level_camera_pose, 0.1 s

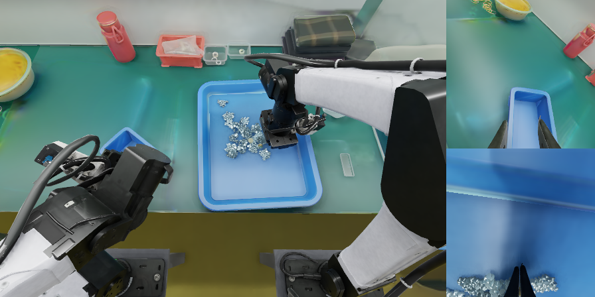R 132 540 263, 0 100 0, 19 0 -98, 0. L -249 428 166, -57 48 66, 58 -33 74, 31. Camera 557, 0 91 41, 100 0 0
R533635316500600500519500402000 L438607292443548566558467574031

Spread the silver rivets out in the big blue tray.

R527635320500600498519498402000 L438607292443548566558467574032
